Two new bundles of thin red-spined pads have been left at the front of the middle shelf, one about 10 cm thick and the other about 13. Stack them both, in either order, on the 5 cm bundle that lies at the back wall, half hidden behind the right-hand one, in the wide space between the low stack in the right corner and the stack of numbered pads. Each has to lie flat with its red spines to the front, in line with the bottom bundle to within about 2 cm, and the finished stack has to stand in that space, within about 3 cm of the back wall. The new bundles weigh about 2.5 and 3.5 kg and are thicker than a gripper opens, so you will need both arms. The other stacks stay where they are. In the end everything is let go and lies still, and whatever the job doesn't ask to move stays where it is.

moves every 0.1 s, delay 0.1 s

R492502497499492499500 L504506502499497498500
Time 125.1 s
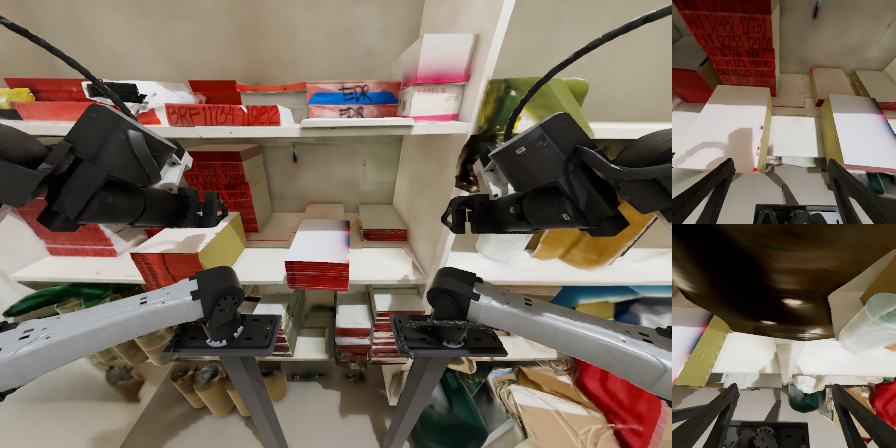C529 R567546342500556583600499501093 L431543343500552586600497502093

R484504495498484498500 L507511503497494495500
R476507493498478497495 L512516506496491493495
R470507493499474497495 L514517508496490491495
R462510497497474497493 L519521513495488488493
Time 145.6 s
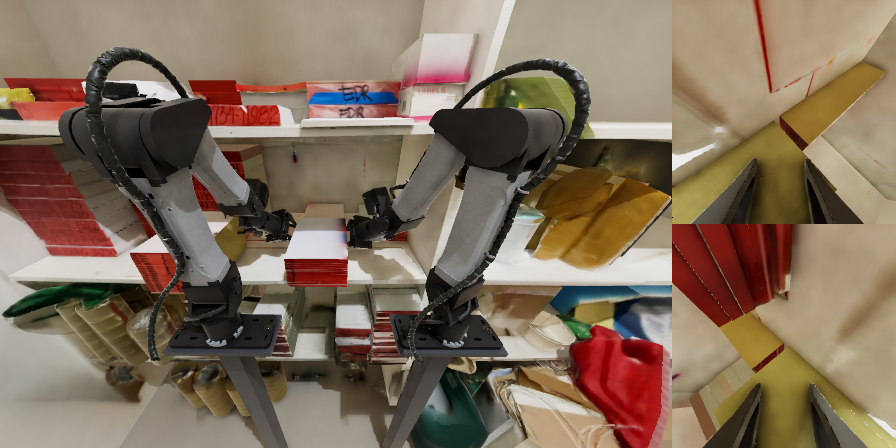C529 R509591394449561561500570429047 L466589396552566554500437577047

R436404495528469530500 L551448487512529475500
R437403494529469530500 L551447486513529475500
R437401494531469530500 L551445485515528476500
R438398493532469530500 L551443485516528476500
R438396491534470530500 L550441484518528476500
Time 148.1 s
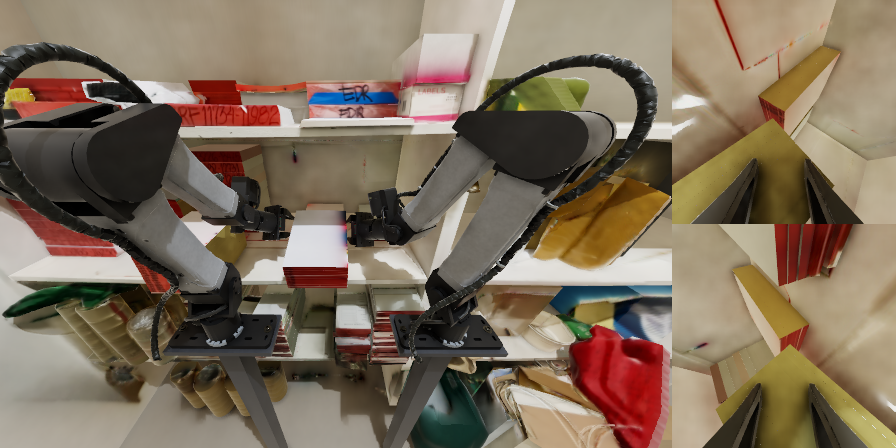C529 R509581391447546572500584446047 L466578392553551568500420560047

R437359476548466533500 L558417481532540482500
R437359476548466533500 L558417481533540482500
R437358476548465533500 L559416482533540482500
R437357476548465533500 L559416482533541482500
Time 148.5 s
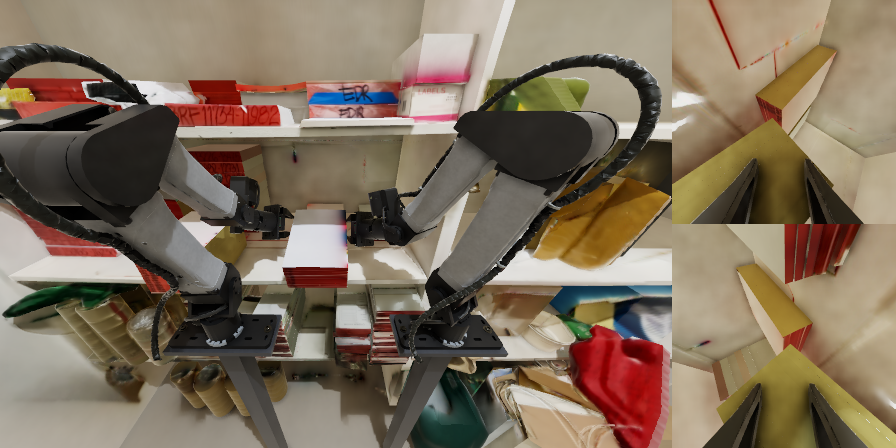C529 R509580391447544572500585448047 L466577392553550569500419559047

R436357476548465533500 L559415482533541483500
R436356477549465533500 L560414483533541483500
R436355478549464533500 L560414484533541482500
R436355479549464533500 L560413485533541482500
R435355480549464533500 L561413486533542482500
R435355480548464532500 L561413487532542483500
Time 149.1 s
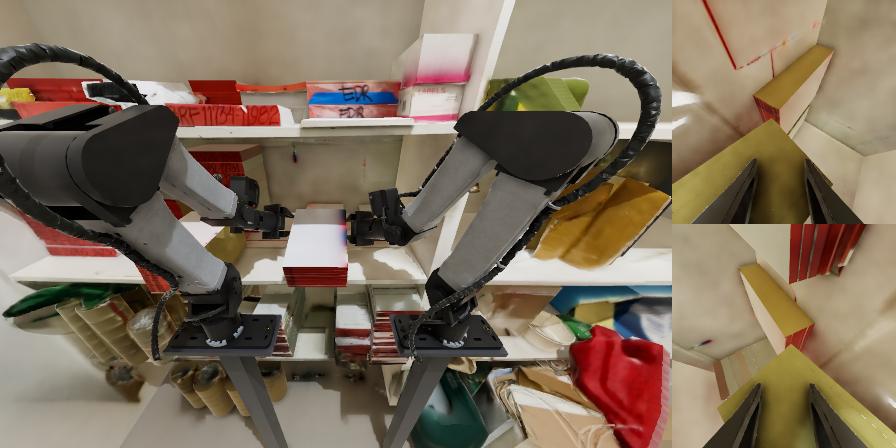C529 R509580391447544573500586449047 L466577392553549569500418558047

R435356481548463532500 L561413487532542483500
R435355482548463532500 L561413489532542482500
R434355483548463532500 L561413490531542482500
R434356484547463532500 L562413491531542482500
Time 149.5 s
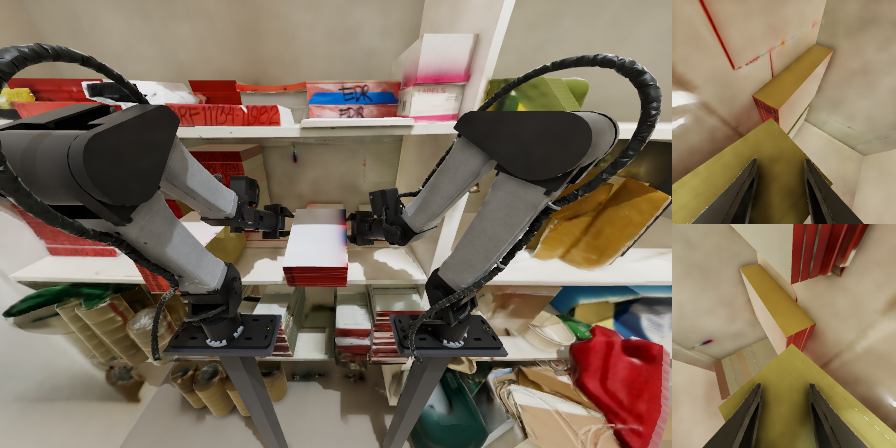C529 R509579391447543573500586449047 L466577393553549569501418558047

R433357485547463531500 L561412491531541482500
R432358485546463531500 L561413491531541482500
R432358486546462531500 L561413491530541482500
R431359486546462531500 L561413492530541482500
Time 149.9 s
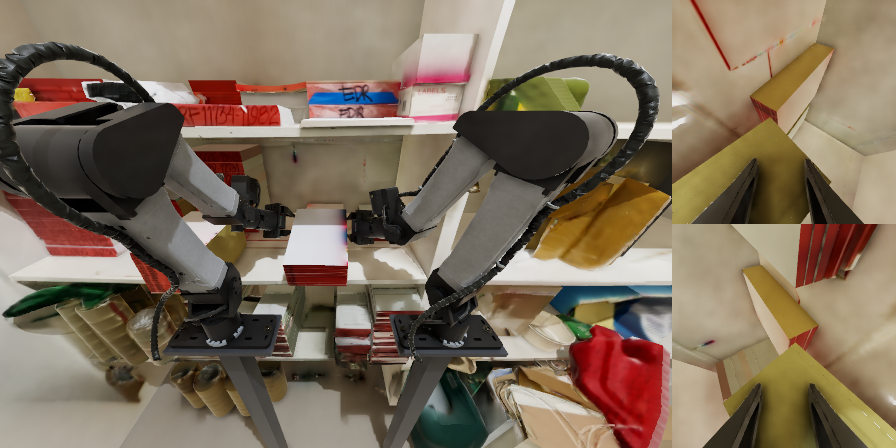C529 R509579392447543574500586450047 L466577394554549568501419558047

R431359486545462530500 L561414491530540482500
R431361485544462530500 L561415490529540482500
R430363485544461530500 L561416490529540482500
R430365485543461530500 L561418490528540482500
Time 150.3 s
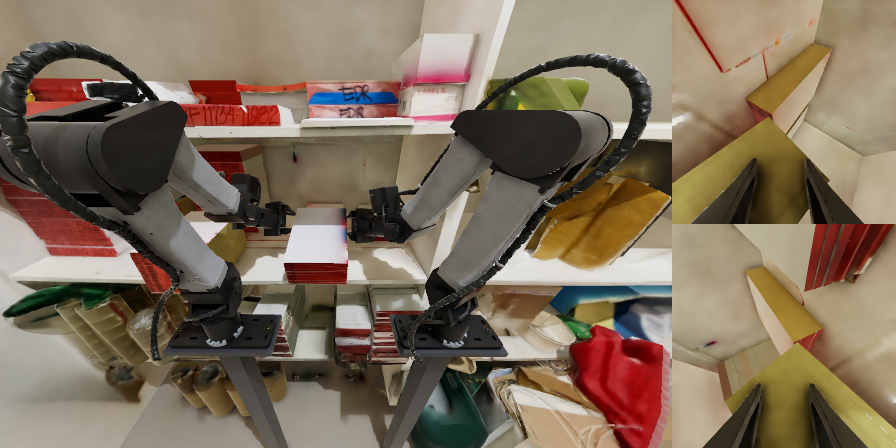C529 R509578394448542574499587450047 L466576395554549568501418558047

R430367485542461529500 L562420490527540482500
R430368486542461529500 L561420490527540482500
R430369486541461529500 L561420491527539482500
R437407485527464523500 L554446486515534483500
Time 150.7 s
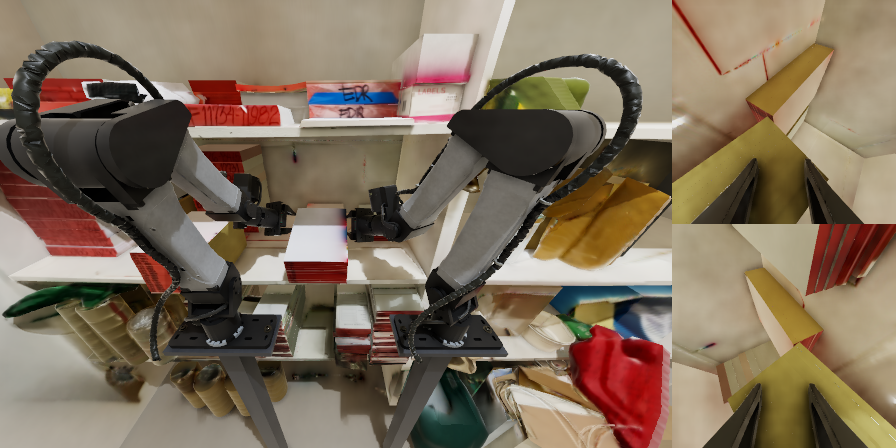C529 R509579395448543574499586449047 L467577396555550567501419559047

R444446484514468517500 L547471481503528484500
R471470494507482509500 L523485491501514492500
R498494505501497501500 L499498502498500499500
R497489504504496502500 L500493502
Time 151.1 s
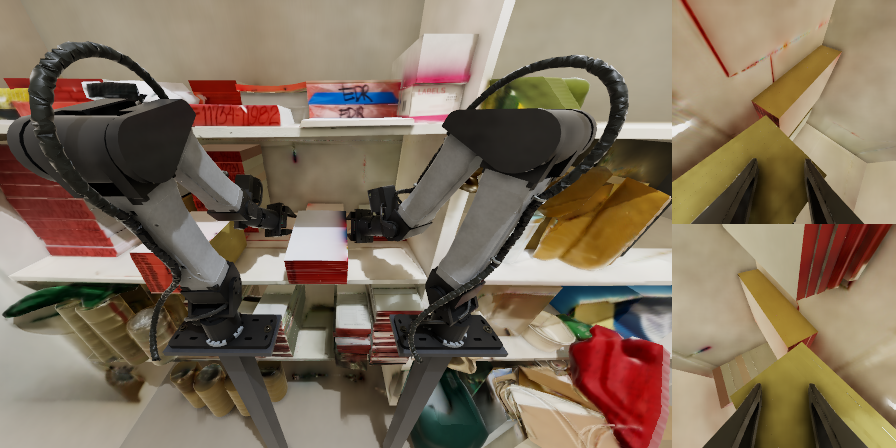C529 R509581395448547572500584446047 L467579396555553565500422563047

R495485505506497502500 L502490504502502498500
R495485505506497503500 L502490503502502499500
R495485505506497503500 L502490503502502499500
R495485505506497503500 L501490504503502499500
R495485505506497503500 L501490504503502499500
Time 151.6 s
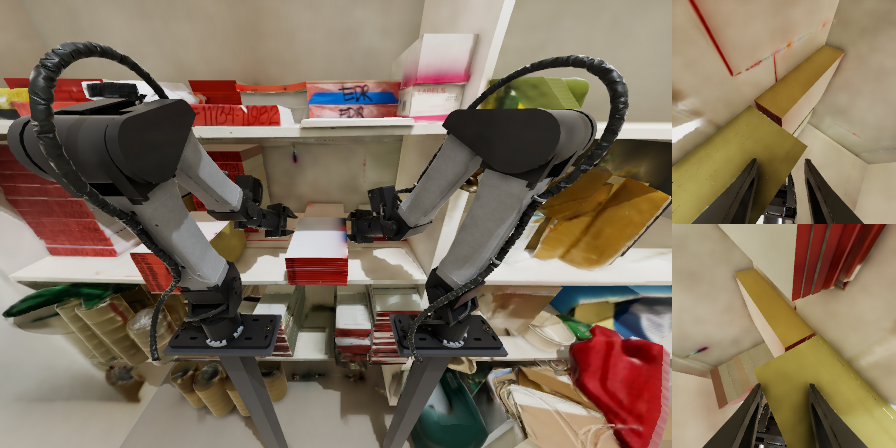C529 R509581395448547571501584446047 L467579396555553565500422563047

R495485505505497503500 L502490504503502499500
R495485505505497503500 L502491503503502499500
R495486505505498503500 L501491503503502499500
R496487504504499503500 L501492503503502499500
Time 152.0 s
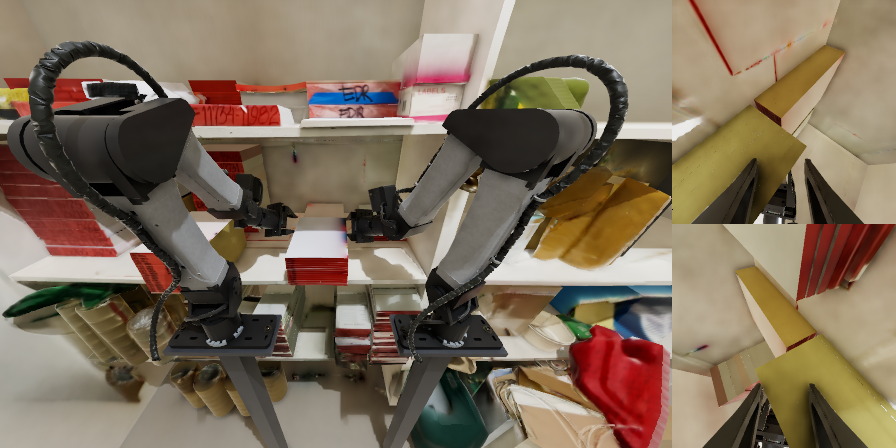C529 R509581395447546571502585447047 L467579396555553564500423563047

R496488503504499503500 L502493503503501499500
R496488503504499503500 L501495501
R496488504504499503500 L501497501
R496488503504499503500 L501497501
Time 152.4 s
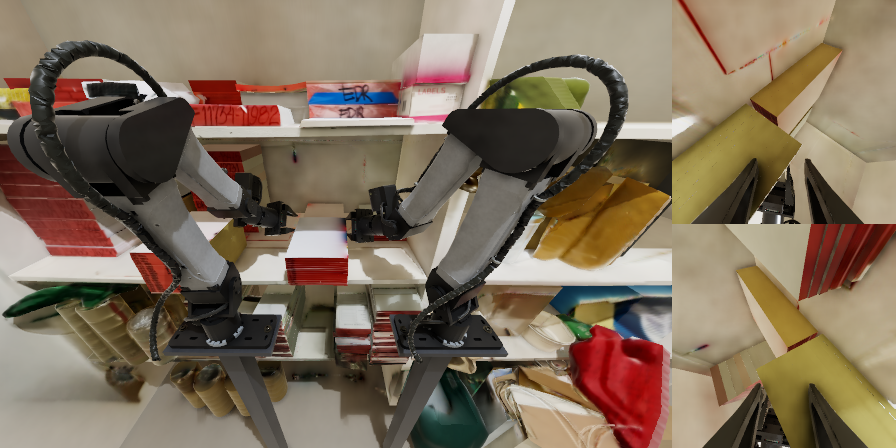C529 R509580395446546571502585447047 L467578396556552564500422563047

R496489503503499503500 L501497501
R496490503503499503500 L501497501
R496490503503499503500 L501497501
R496490503503499503500 L501497501
R496490502503499502500 L501497501
R496491502503499502500 L501497501
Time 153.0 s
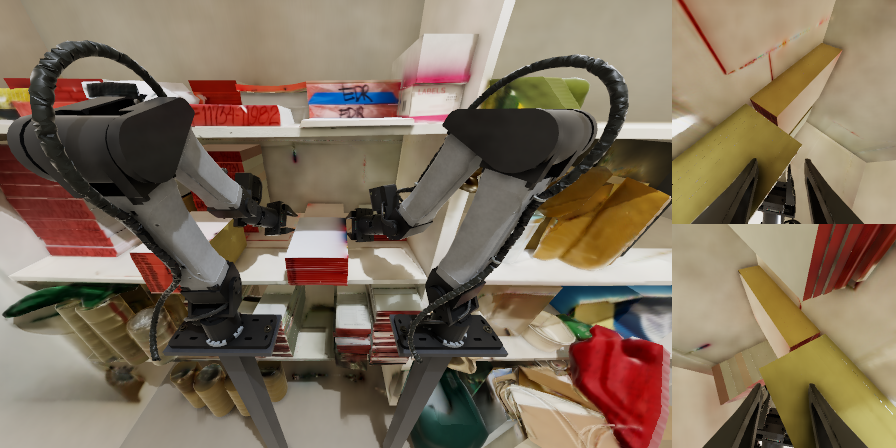C529 R509580396446545571501585448047 L467578397556552565500422563047

R496491502503499502500 L501497501
R496491502503499502500 L501497501
R496491502503499502500 L501497501
R496491502503499502500 L501497501
R496491502503499502500 L501497501
R496491502503499502500 L501497501
R496491502503499502500 L501497501
R496491502503499502500 L501497501
R496491502503499502500 L501497501
R503494501499500502500 L495500500498500500500
R510497500495500502500 L488503499494500500500
R513505498491500502500 L487510498490500500500
R516518493486501499500 L485522494485499502500
R516538487481502496500 L488539488481497503500
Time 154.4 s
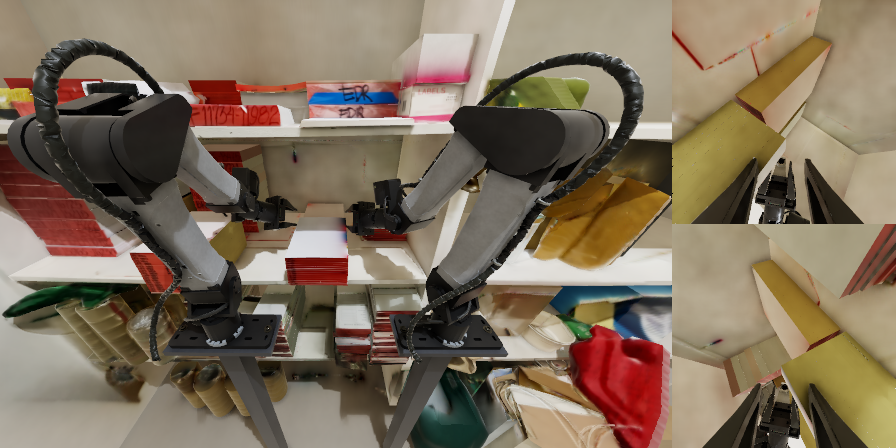C529 R509573398441539571497587450047 L467573399561548563500420560047

R516547485478504494500 L488547485478496504500
R517551484478505493500 L488547485479495505500
R517551484479505492500 L488542486481495506500
R516552483478505492500 L488539487482494506500
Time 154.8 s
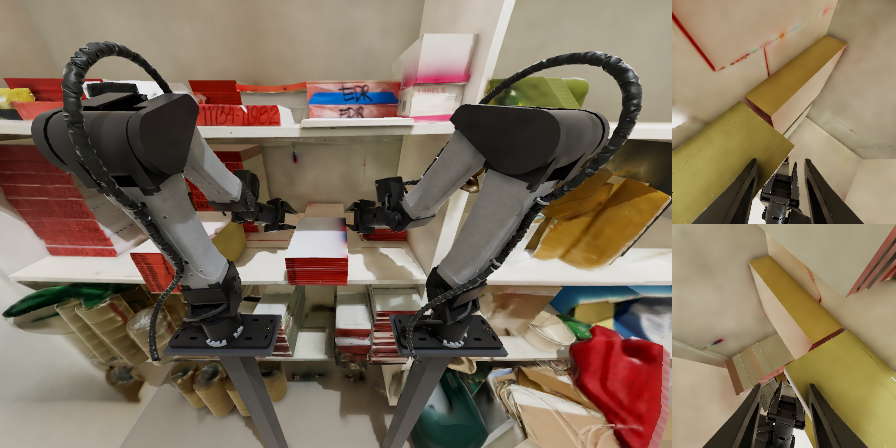C529 R509574399439540568496585447047 L467578398562552558500426567047

R515553482478505491500 L489538487482494507500
R514555482477505491500 L490539487482494507500
R514556481476505491500 L491540487481494507500
R513556479476505491500 L492542486481494507500
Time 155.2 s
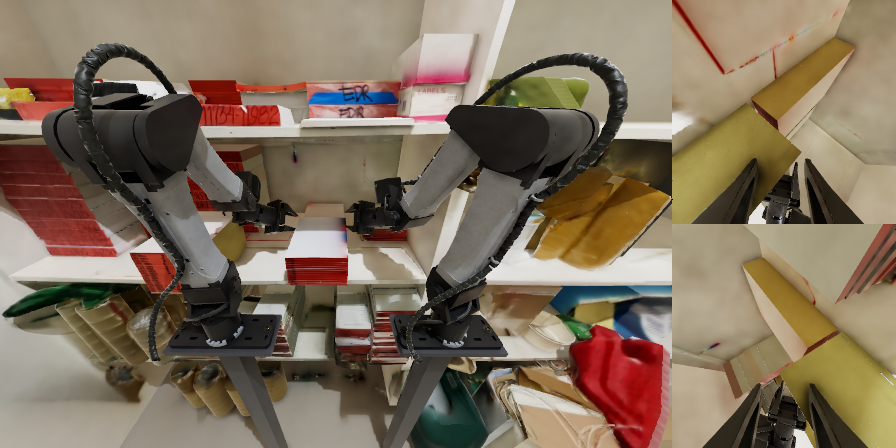C529 R509576400440543567496583444047 L467579398562554557500427569047

R513553478477504491500 L492540485481494506500
R513551477479504491500 L492537484482495506500
R513549477480504491500 L492534484483495506500
R513549477480504491500 L492533484484495506500
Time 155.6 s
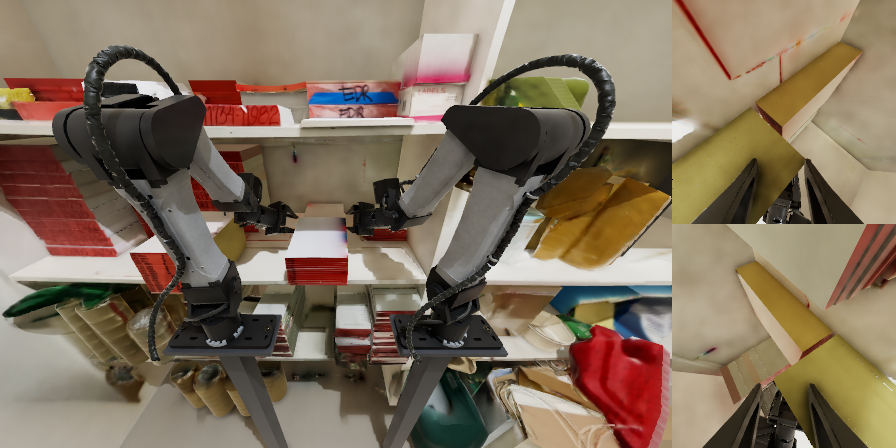C529 R509578400440545567496581442047 L467581399561556556500429571047

R513548477480503491500 L492533484484495506500
R513548477480503491500 L492533484484495506500
R513545478482503491500 L492531484485495505500
R513537480485503492500 L492524486488496505500
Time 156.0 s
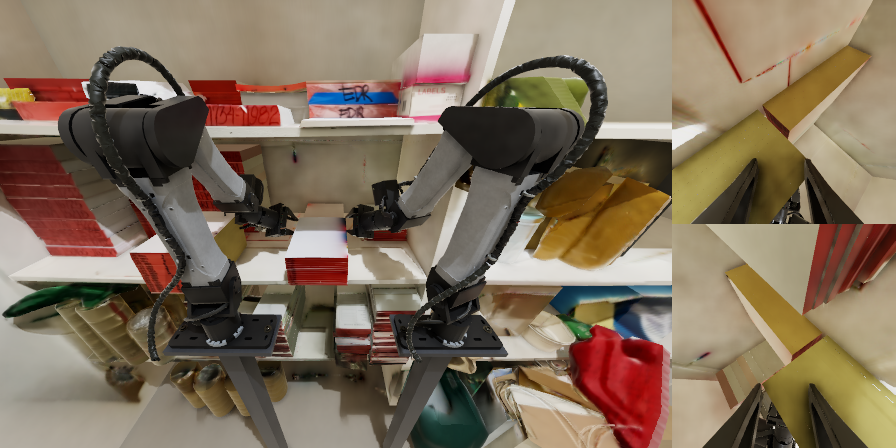C529 R509582398441550564497577436047 L467584398560560554500433574047

R513530484488503493500 L492520488490496504500
R512521490491503495500 L492517489492497504500
R510513496495503496500 L492513492495497503500
R508507499497503497500 L493508496497498503500
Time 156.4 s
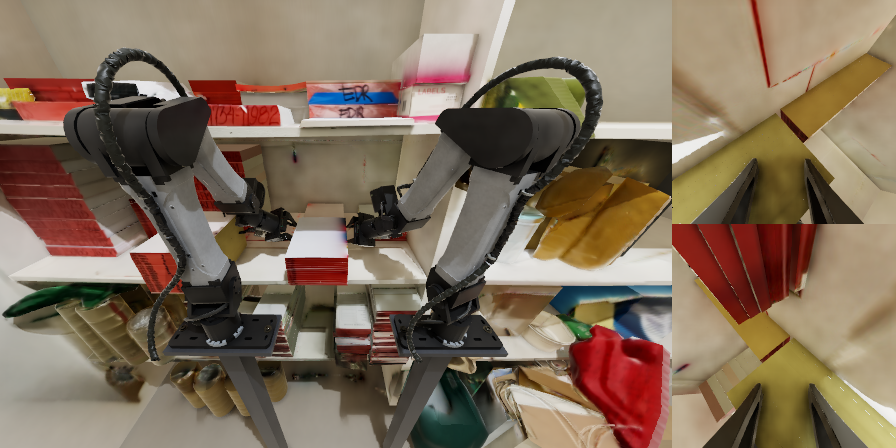C529 R510588394443558558500571429047 L466588395558565549500440580047

R507504500499503498500 L495503500
R505501502 L497499502
R503499502 L498498503
R502497503 L499497503
